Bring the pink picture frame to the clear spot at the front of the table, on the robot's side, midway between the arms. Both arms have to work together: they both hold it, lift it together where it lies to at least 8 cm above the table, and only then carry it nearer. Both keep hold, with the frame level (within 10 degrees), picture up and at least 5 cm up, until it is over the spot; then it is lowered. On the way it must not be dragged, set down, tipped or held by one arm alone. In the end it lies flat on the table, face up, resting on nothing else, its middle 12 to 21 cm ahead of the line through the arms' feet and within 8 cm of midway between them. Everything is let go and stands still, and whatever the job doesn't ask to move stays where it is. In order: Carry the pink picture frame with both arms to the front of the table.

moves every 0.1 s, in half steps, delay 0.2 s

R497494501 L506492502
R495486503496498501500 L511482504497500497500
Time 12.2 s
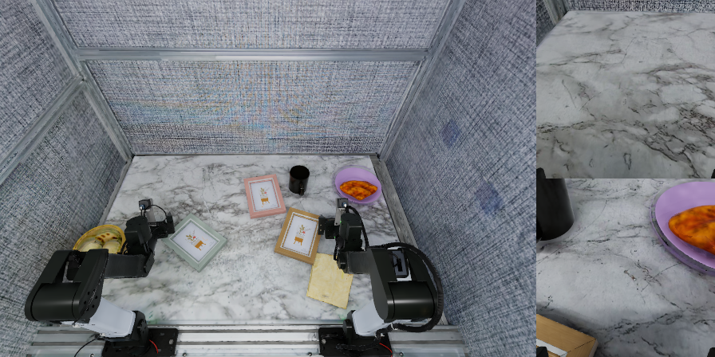C550 R558707378500547588600496502095 L396703375479540589598507519095

R485470508491496501493 L531462515494500494493
R477446518491494503493 L550438527492500491493
R455428533486492504488 L586428546488498485487
R435434535477490507491 L606442548480496483491
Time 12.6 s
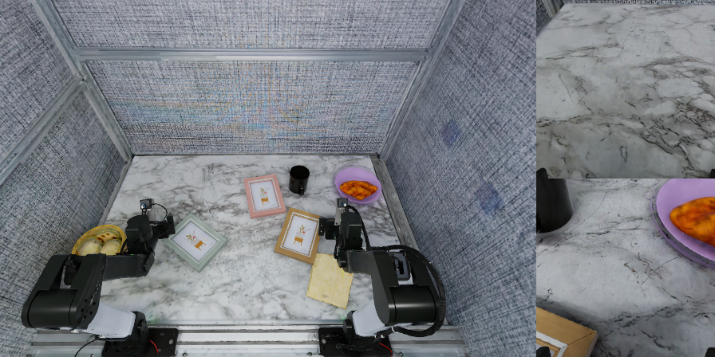C550 R557705379500550587600496502089 L400699377482543589598507517089

R419454534468490508487 L622470545471494480487
R416474529462492506491 L623492541465490480491
R415498528458492505487 L621516541460488482486
R416516529454494504491 L621522541461488483491
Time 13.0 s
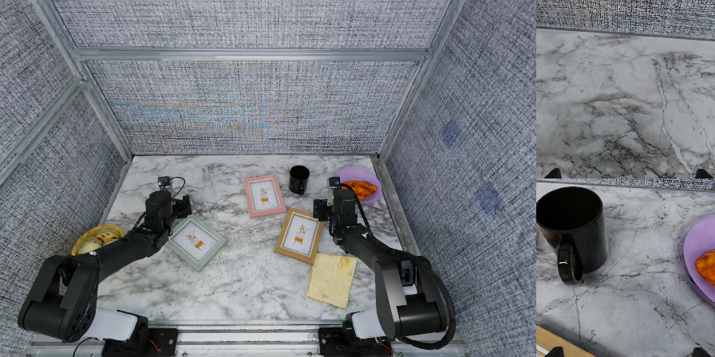C550 R545690388490555583599500511072 L422687388490549587599498512072

R416524531454496504486 L621526541464488482487
R415524533459496503491 L623528543466488482491
R413530532461494504487 L624536544468490483487
R415538533461494504491 L626542545468490483491
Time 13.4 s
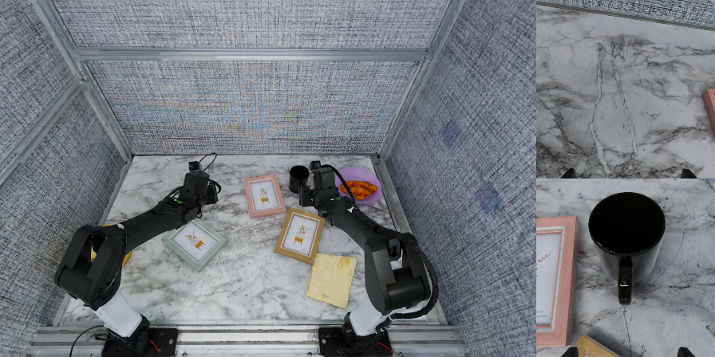C550 R531690395485567572599505516058 L442688396495561579599491513058

R421548528463494504492 L618554538468492483492
R425556523465492505500 L613562534468494483500
R442554510469494504500 L584562520473494487500
R454546504475494504500 L562556510476496490500
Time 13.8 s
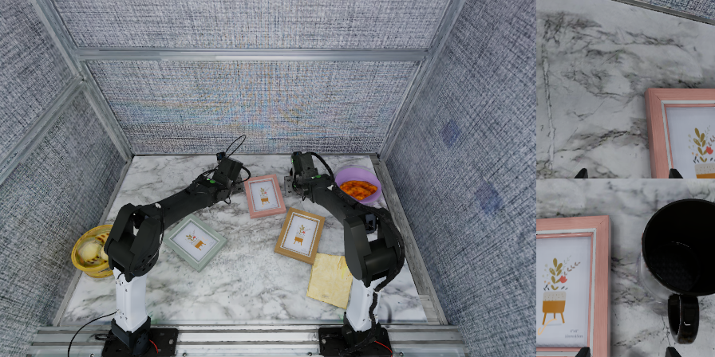C550 R518694404481577560598509519045 L465693407501571571597483516045

R472532497482498502500 L534544499481496494500
R480520497489498502500 L523528499487496496500
R484510499492498504500 L515518499492496497500
R485508499495498503500 L513512498494498498500
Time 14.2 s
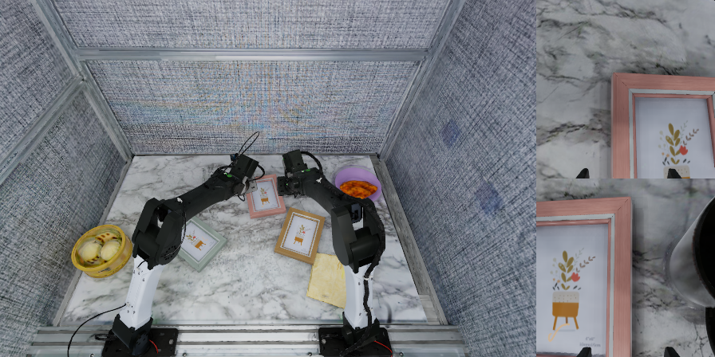C550 R513701405479583551597512520044 L474700410504577564596480519044

R487506500 L511512498
R489504501 L509510499
R489504502 L508510501
R489504502 L506510500
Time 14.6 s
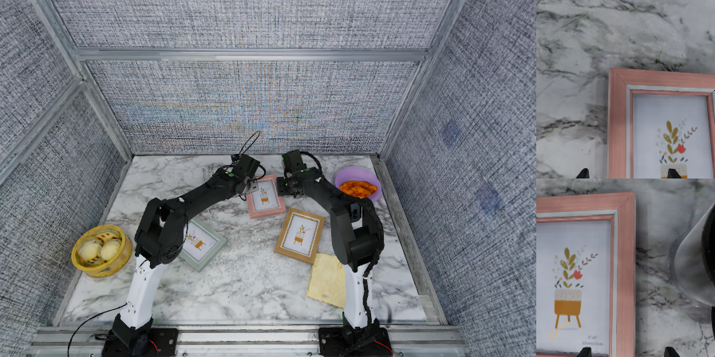C550 R512702405478584550597513521044 L475701409504578562596479520044

R489504501 L508510501
R492504497 L506508500
R496502499 L504506499
hold
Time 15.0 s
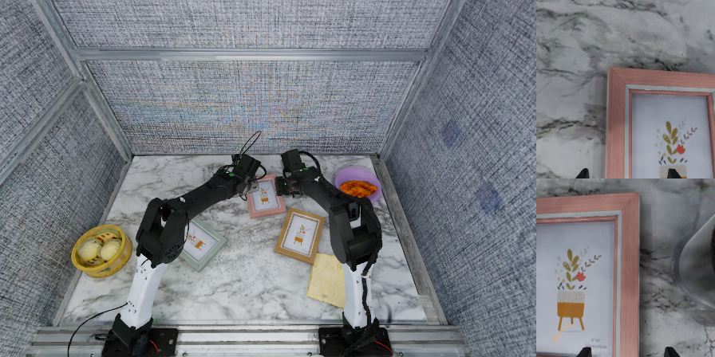C550 R511702405478584549597514521044 L476702410504579562596479520044

hold
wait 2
R500510494 L499508508
R498520489 L501520515
R494552485 L500548525
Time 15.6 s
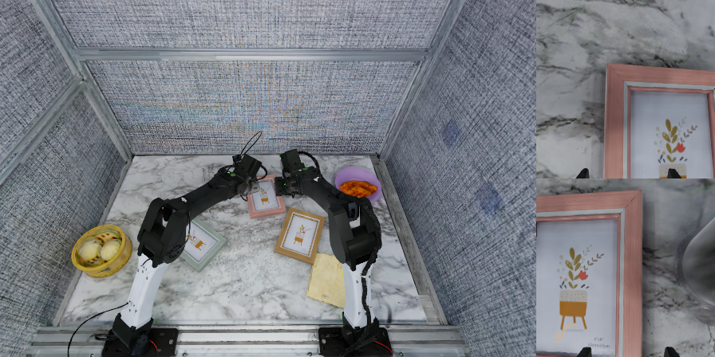C550 R510702405477585548597514521044 L476702409504579561596480520044

R492580485 L500574532
R494580494 L501576530
R496572507 L497564528
R498550512 L494538525507500498500
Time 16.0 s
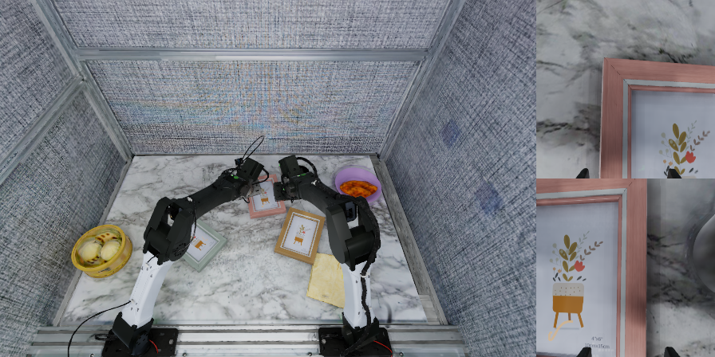C550 R509712402477586546597514521044 L478713411503581559596481521044

R498532512506502502500 L494520523508500496500
R500522506 L492516516507500498500
R501520503 L492522510
R503522499 L490526505
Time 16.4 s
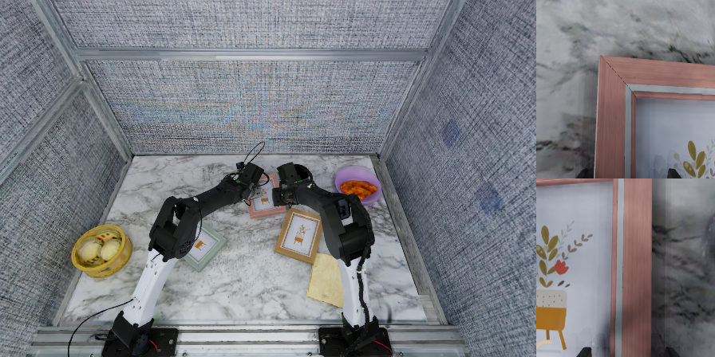C550 R508717404477585548597515521044 L478716414505579561595479521044

R505524497 L488530504
R506526496 L487532502
R506524496 L487530502
R506522494 L485526499
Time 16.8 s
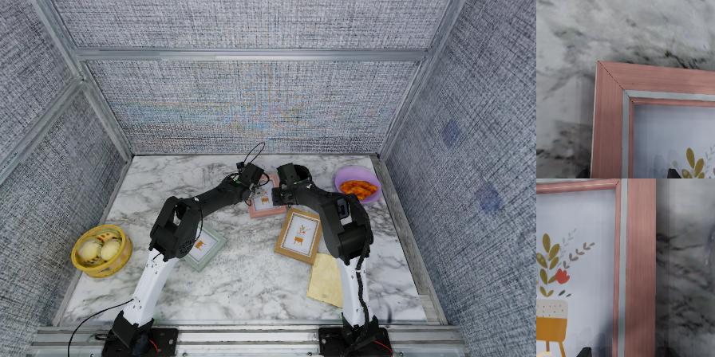C550 R508719405476584549597515521044 L478718415505578562595478520044

R506518494 L487522500
R506516494 L487520500
R506516494 L487518502
R507516492 L487518500
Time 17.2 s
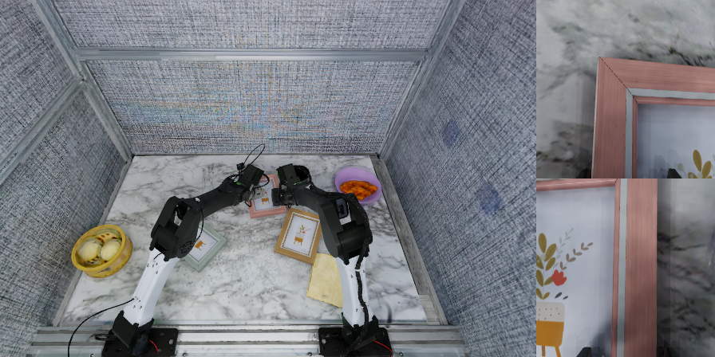C550 R508719405476584549597515521044 L478719415505579562595478520044

R506514494 L487516500
R506508496 L492512499
R506508494 L491512497
R506508494 L491512495
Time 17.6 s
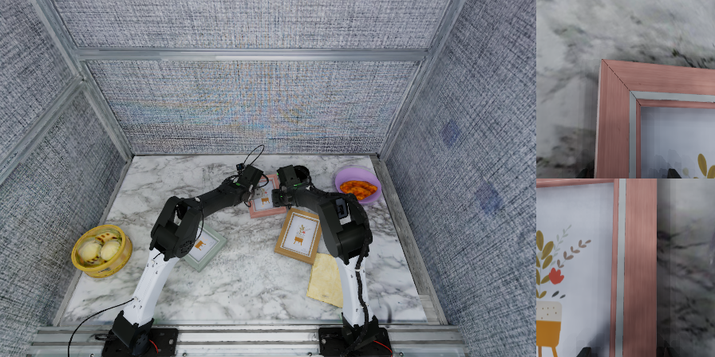C550 R508720405476584549597515521044 L478719416505578563595478520044

R507508492 L492512493495500503500
R507508492 L492512493495500503500
R507508492 L492512493495500503500
R507508492 L492512493495500503500
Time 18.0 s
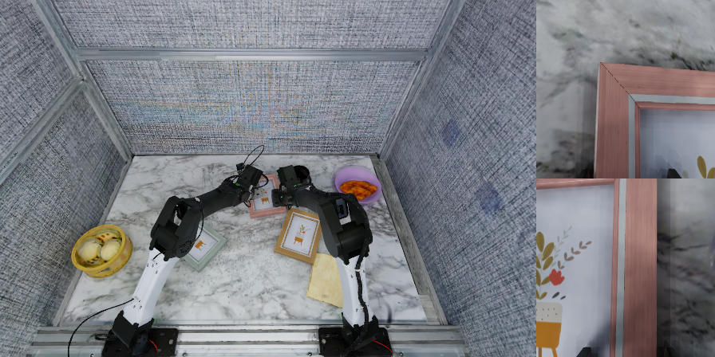C550 R508720405476583550597515521044 L478719416505577563596478519044

R505508491 L494512494495500503500
R505508491 L492512493495500503500
R505508491 L494510494495500503500
R507508492497500497494 L494510494495500503494
R505506491497500497494 L494510494495500503494
R507506492495500496487 L496510492495500503487
R504506493495500496487 L494510492495498503487
R504506493495500496487 L497510491495500503487
R500508494496498499487 L504510489497502503487
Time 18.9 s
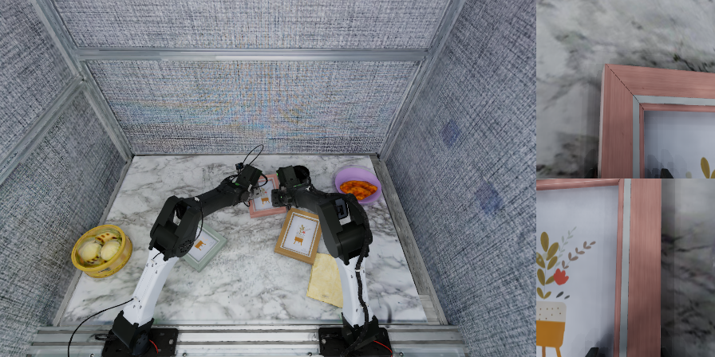C550 R508720405476583551597515520030 L476719417505577563595477520030

R500508494496498499487 L506510489497502503487
R500508494496498499487 L506510489497502503494
R499508496496498499494 L506510489497502503494
R499508496496498499494 L503510492497502503494
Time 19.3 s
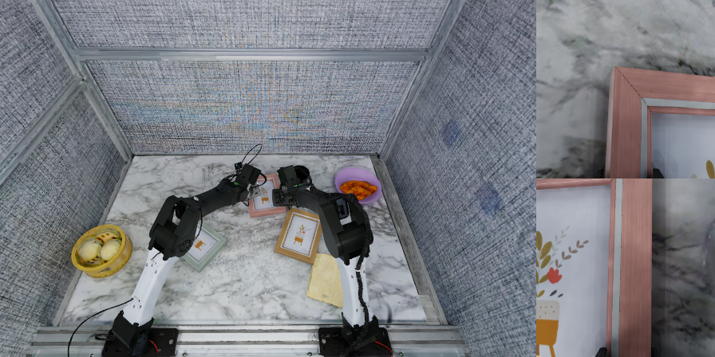C550 R509720406477583551597515520025 L476719417505577563595477520027

R499508496496498499494 L500510494497500503504
R499508496496498499504 L498510493
R499508496 L498510493
R499506496 L498510493
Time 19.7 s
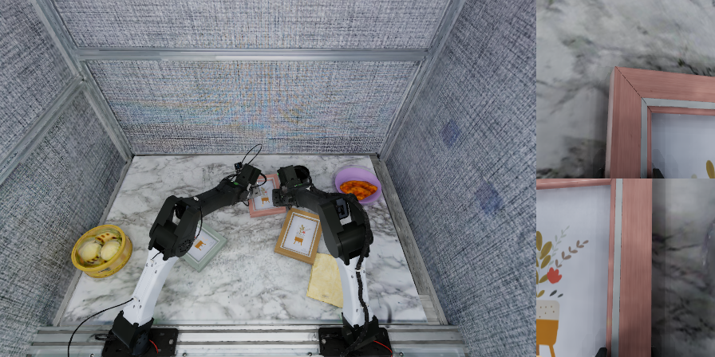C550 R509720406477583550597515520025 L476719417505577563595477520027

R499506496 L497510495
R499506496 L498508493
R499506496 L497508495
R499506496 L497508495
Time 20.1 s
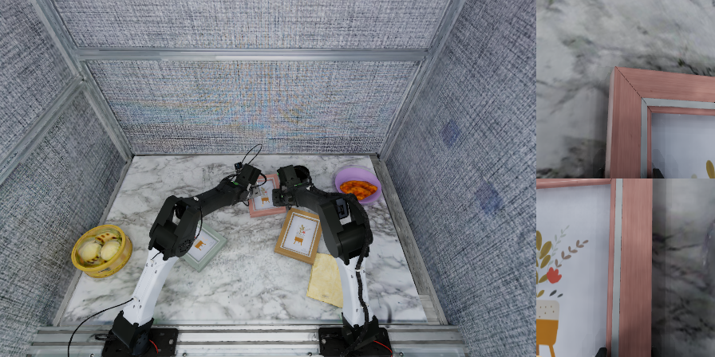C550 R509720406477584550597514520025 L476719417505577563595477520027

R499506496 L497508495
R501506496 L497508495
R501506496 L497508495
R501506496 L497508495
R501506496 L497508495
R499490497 L501492498499500502500
R498476499502500501500 L502474501502500501500
R498442499 L504440501
R497406501 L503406503
R496374505501502503500 L504374508
R495340515507504504500 L504342520509498492500
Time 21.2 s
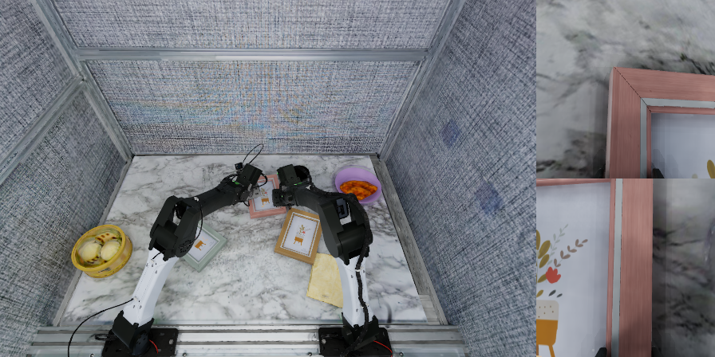C550 R509720403478586545597514522026 L476719414502580559596482521026

R495350526516506508500 L506348534516498489500
R495364540528508510500 L510360546526498486500
R495366545533508509500 L512364551529498482500
R494374551535508510500 L511370556534498482500
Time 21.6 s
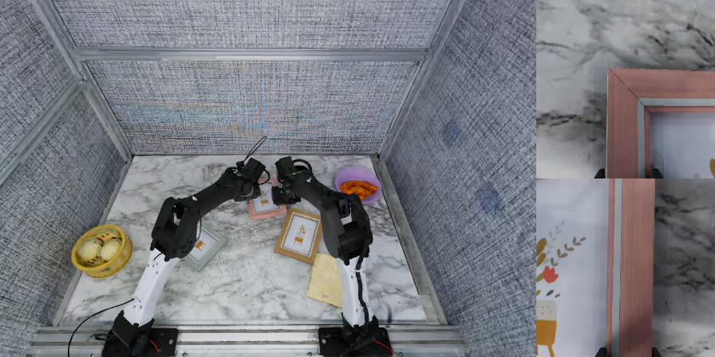C550 R509713398479592533597514521025 L476714409499587549597489522026

R493372559539508509500 L512366565538498481500
R492378563541508510500 L512372570541498480500
R491380564543508510500 L512372572542496481500
R492378567543508510500 L511370573542496481500
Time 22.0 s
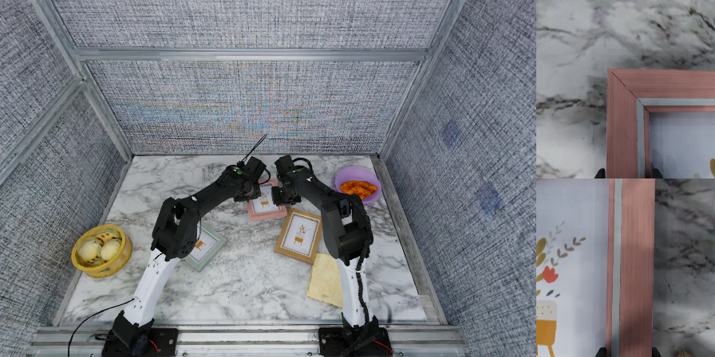C550 R509713396480593530597514521025 L476713407499589546597490521026

R492380569545506511500 L511370575544496481500
R490384566543506510500 L512376572542496481500
R489382558539506511500 L509374562537496483500
R486396548530504512500 L506390551531494483500
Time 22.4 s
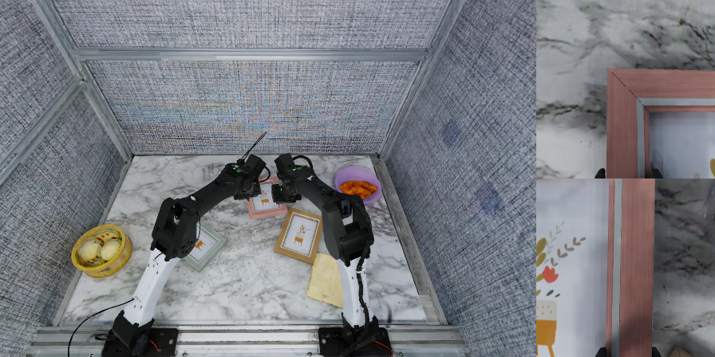C550 R509709398481592533597513520025 L477710409500587549597489520026

R485420537523502514500 L506414540522494484500
R486452523513502513500 L507450523513494485500
R487474515508502513500 L509472518509496486500
R487482515506502513500 L509478516509496486500
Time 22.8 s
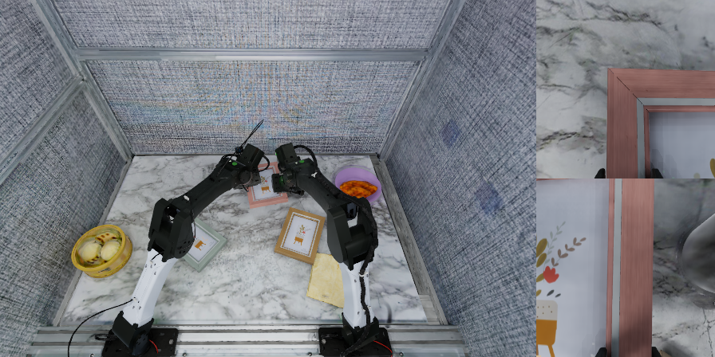C550 R509697403481588544597510521025 L477697414501581558597485519026

R487482515506502513500 L509480516507496485500
R487482515506502513500 L509480516507496485500
R487482515506502513500 L509480516509496486500
R487482513506502513500 L509480518509496486500
R489482513507502511500 L509482516508496488500
R489484513507502511500 L510482514506496487500
R490486509505502510500 L511484512506498487500
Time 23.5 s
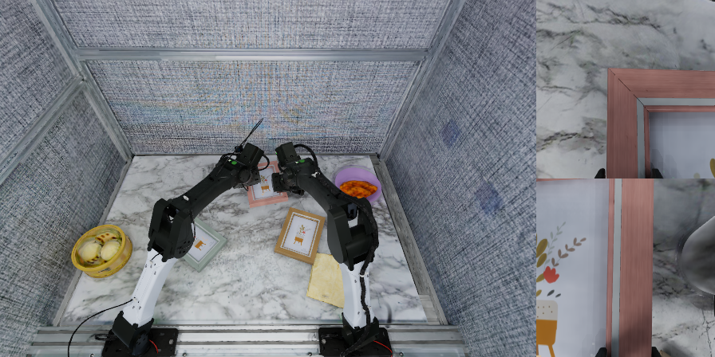C550 R509696403481587545597510521025 L476696414501581558597485519026

R492488506503502509500 L511486510506498489500
R492490504501502509500 L512488508503498491500
R493492502499502508500 L511492504503498492500
R492496499499502508500 L510494501502500494500
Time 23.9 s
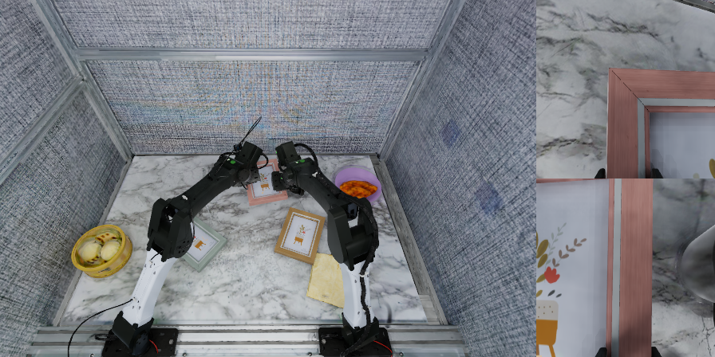C550 R509695405480586547597510521025 L476695416502580560597483520026

R492496499500502506500 L510496501
R492498499 L510496501
R492500497 L508496501
R492500497 L506498500
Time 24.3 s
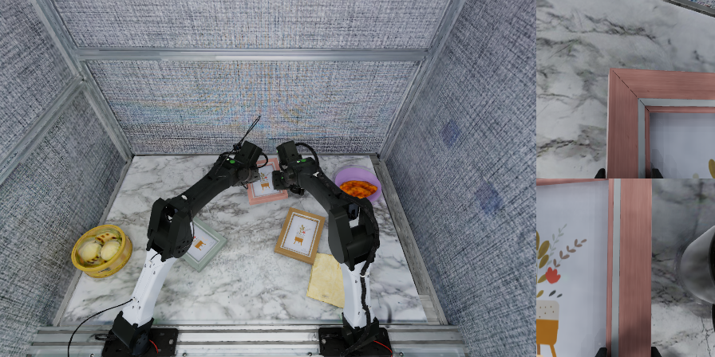C550 R509695405479586547597512521026 L476695416503580560596481520026

R492500497 L506498500
R492502497 L507498498
R492504497 L507500498
R494504498 L507502498
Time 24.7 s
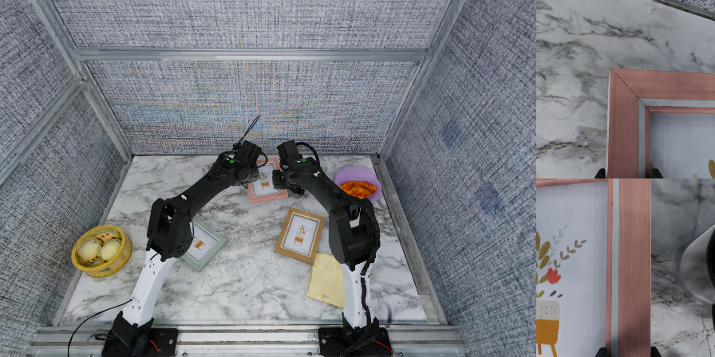C550 R509694405479585548597513520026 L476694416504579561596480520026

R496504499 L507502498
R498504499 L505502497
R498504499 L505502497
R498504499 L504502499
R498504499
R498504499
R498504499
R498504499
R498504499
R498504499
R497504491 L500502494
R496504482 L499502485
R492504455498502499500 L494502462500504500500
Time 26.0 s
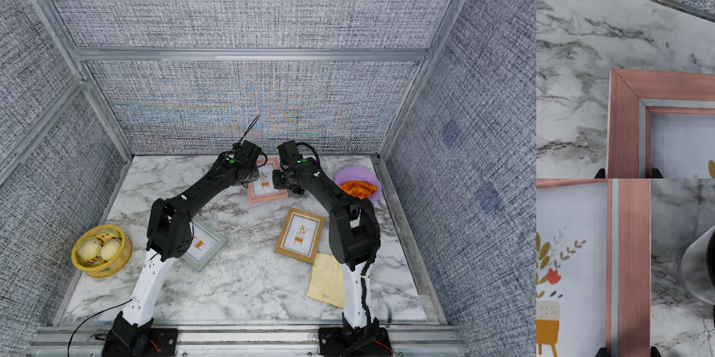C550 R509694405478585548597514519026 L476694416504579561596480520026

R487496432498506499500 L490494442500506500500
R483488406501510498500 L488486418503510499500
R483482393503512497500 L490480410505512497500
R483484382506514496500 L491482400506514496500
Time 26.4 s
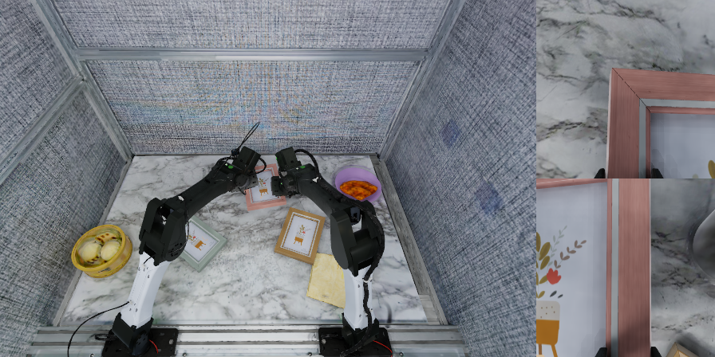C550 R506696396478586546597516518026 L474696407504581559596481520026

R483488380506516496500 L494486399508516496500
R482492378504516495500 L495490397506516496500
R481494380504516495500 L495492397506518496500
R481494380504518495500 L497492398506518496500
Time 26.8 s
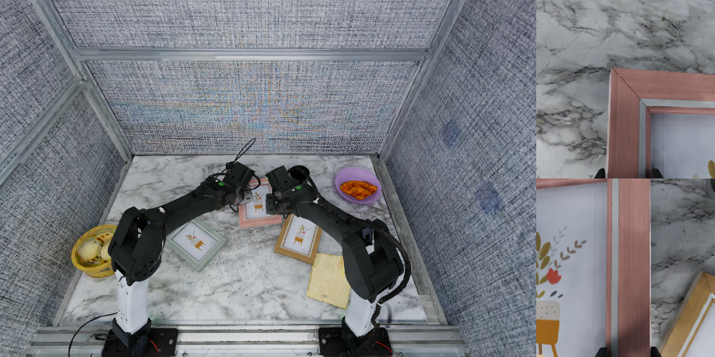C550 R502695374481586548598516512026 L471695388507581558597481514026

R483494376504518495500 L498494394506518496500
R485496377504518493500 L500494392506518496500
R485496377504518493500 L502494393506518496500
R484496379506518494500 L502492393508518496500
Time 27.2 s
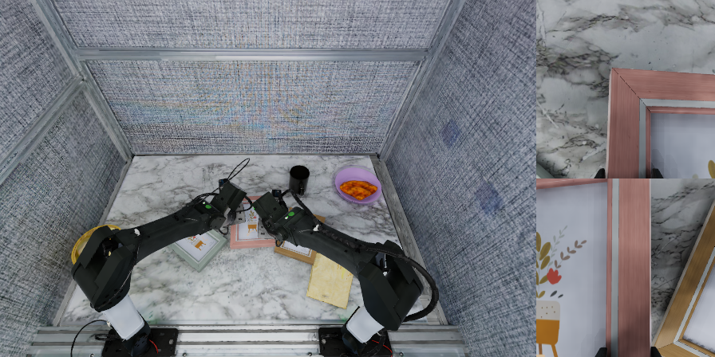C550 R498694353484586549599516505026 L468694368512581557598481507026

R484496379506518494500 L502492393508518496500
R481496380508518494500 L502492393507516498500
R481496382508518496500 L502492393507516498500
R483522395508516496500 L502518406507516498500
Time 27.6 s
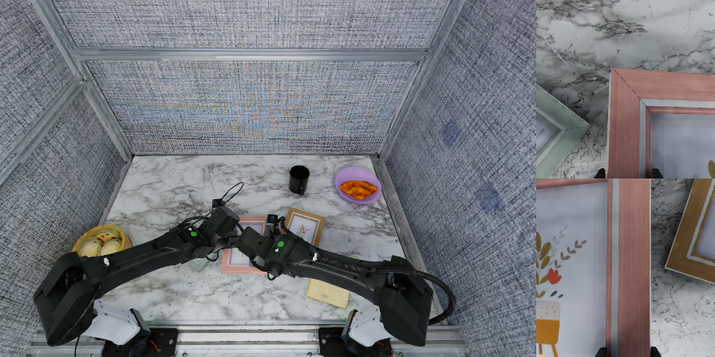C550 R495694333488586549599515498026 L466695351517581556598480500026

R481546411510512495500 L502542418508514496500
R486582453513508494500 L503576454507508498500
R489606488515506494500 L507598485509504499500
R492598516516502495500 L511586512511502499500
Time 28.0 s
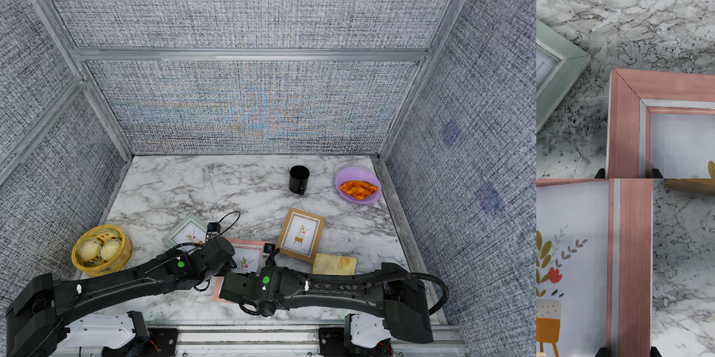C550 R492700311492588546598515489026 L464702331522582553597479492026

R495582528519500494500 L513570519513502498500
R496556530519498494500 L512544521513500498500
R498542531520498492500 L512528521513502498500
R498528531520498492500 L512514521513500498500
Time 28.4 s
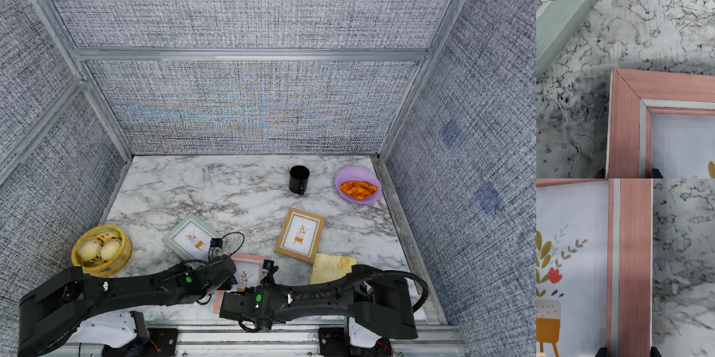C550 R491714309492589545598515487026 L464715330522582552598480491026

R499522529520498492500 L512508521513500498500
R497520527517498493500 L511510516509502499500
R498520525515496492500 L508512513507502498500
R497518522515496492500 L508512509507502498500
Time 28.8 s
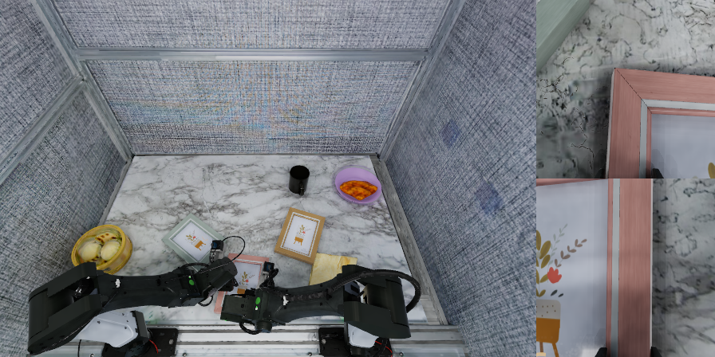C550 R491717310492588547598516487026 L465718331522580555597479491026

R497518522513496492500 L508512507
R497516520513496492500 L508512507
R497516520513496492500 L506512506
R498514518511494491500 L507512504
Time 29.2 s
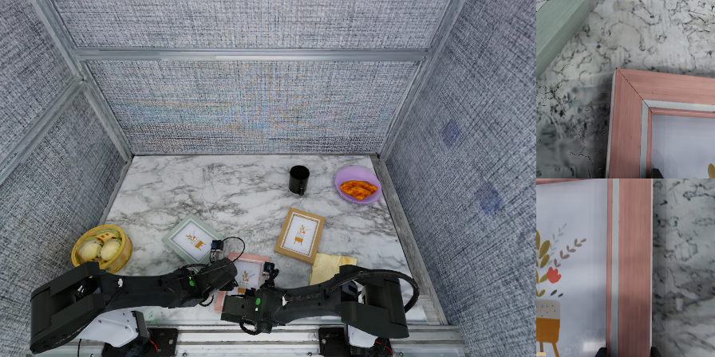C550 R491718311492587549598516487026 L465718332522579557597479491026

R498514518511494491500 L508512503
R498514518511494491500 L508512503
R499514516511494491500 L508512503
R499512516510494491500 L508512503
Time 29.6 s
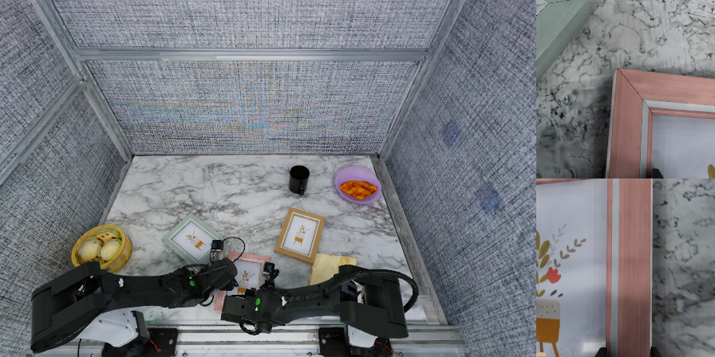C550 R491718311492587549598517486026 L465718332522579558597479491026

R499512515510494491500 L508512503
R499512515510494491500 L508512501
R499512515510494491500 L508512501
R499512515510492491500 L508512501
R499512515510492491500 L508512501
R499512515510492491500 L508512501
R499512515510492491500 L509512499
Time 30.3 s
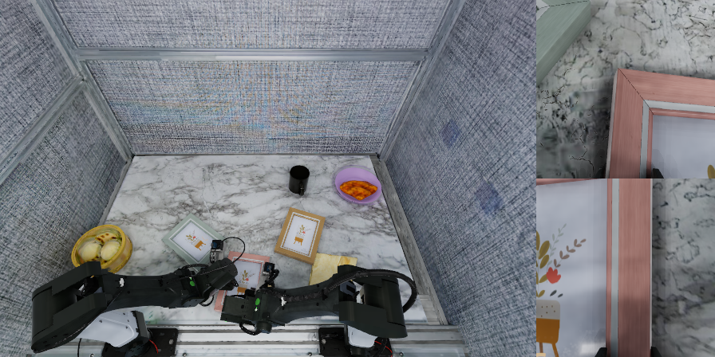C550 R491719311492587549597517486026 L465718333522578558598480492026

R499512515510492491500 L507512498
R500512513510492491500 L509512499
R500512513510492491500 L507512498
R500512513510492491500 L507512498
R500512513510492489500 L507512498
R500512513510492489524 L507512498498504499523
R500510513510492489524 L507512498498504499523
R507506517511490485515 L500516494497508508515
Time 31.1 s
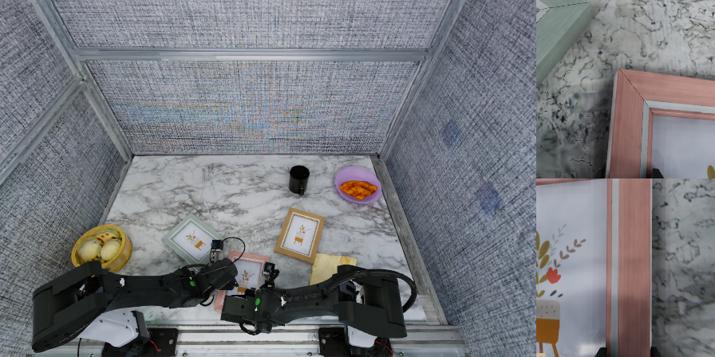C550 R491719311492587549597518485030 L465718333523578559597478492030

R522500516513492481500 L480522489496510520500
R522498516512492483500 L477522488495510521500
R522498516510494482500 L477522488496508520500
R521496513510496484500 L477518486496506520500
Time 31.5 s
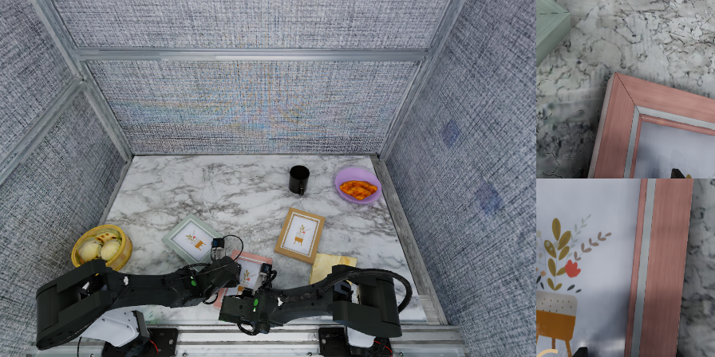C550 R488720311489587549597520486049 L468717335527575560595471493048

R520496509506498487500 L479512489497504516500
R518488504503500491500 L481500494498502512500
R515480501500502494500 L482490496499500510500
R509452499 L481462494499500510500
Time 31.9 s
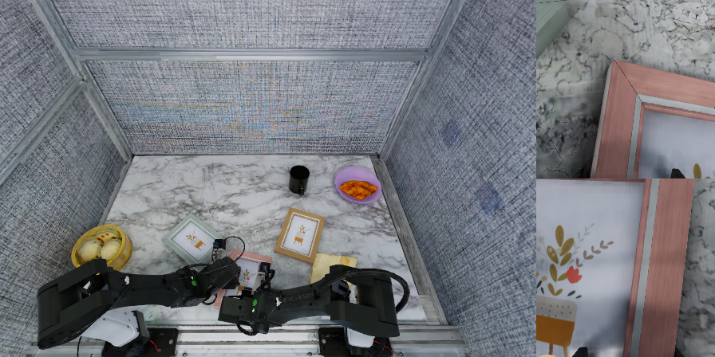C550 R489720313492585553598515490049 L468719333527577558596474490048

R505426497 L482432496499498508500
R512396489 L480400496502498507500
R525380481 L472384490503498505500
R539398473 L456408481501498511500
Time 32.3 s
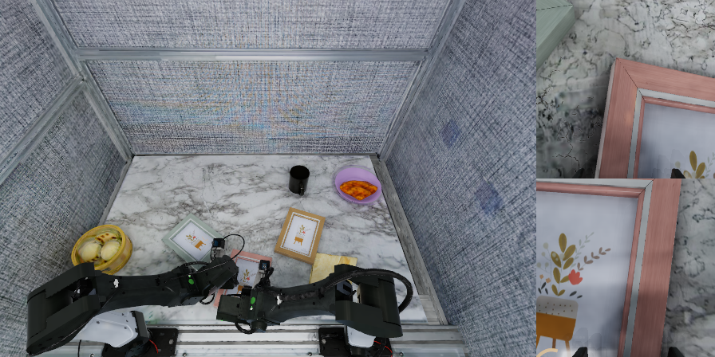C550 R490714313494585553599513490049 L467713333526578556596475490048

R548424465 L446436473497498514500
R548458470497506497500 L448470474497498516500
R541474478497506497500 L456482481497496514500
R528480486497508501500 L468484489501496511500
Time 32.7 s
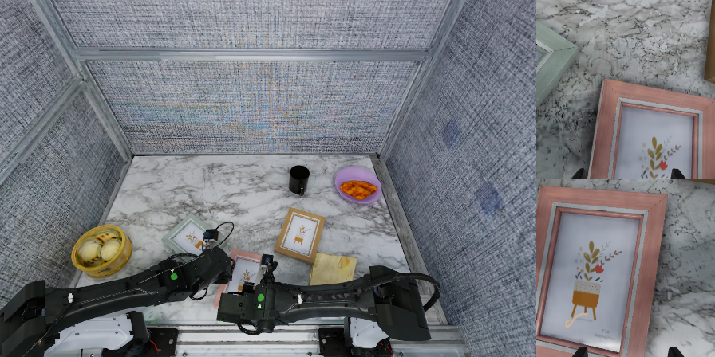C550 R492700310492584553599515493049 L465699331528577557596473489048

R518482489499508504500 L477484494502496507500
R511484491498506506500 L484482499503496503500
R506484494497506508500 L489480502504496501500
R504484495497506508500 L490480505506496502500
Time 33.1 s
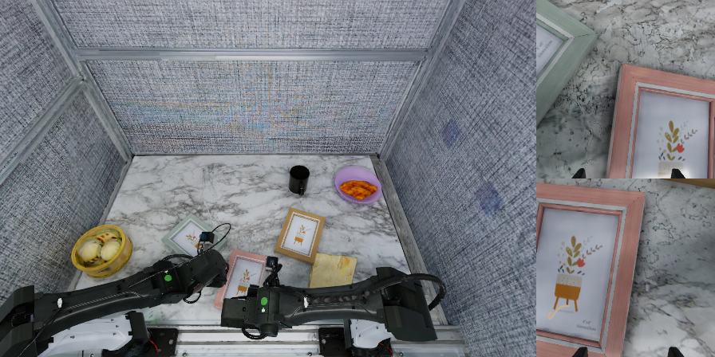C550 R496698308495585553599510492049 L461699328525580555597478489048

R504484495497506509500 L492480506506496502500
R502484494497506509500 L492480506506496502500
R501486496497504508500 L494482506506496500500
R499494496498504506500 L494486506504496501500
